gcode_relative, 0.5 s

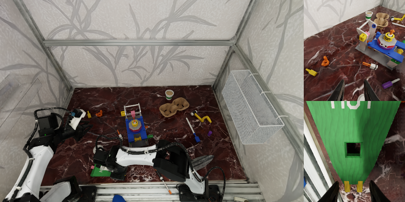R 98 86 35, 2 5 -100, 99 -17 1, 50. L 285 251 202, 66 -56 -50, -65 -76 0, 31. Camera -121 -72 892, 63 0 -78, -1 -100 0

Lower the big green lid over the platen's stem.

T1 G91 G1 X0.3 Y-0.1 Z0.2 A0.0 B0.0 C0.0 S50.7
T2 G91 G1 X0.0 Y0.0 Z0.0 A0.0 B0.0 C0.0 S31.6
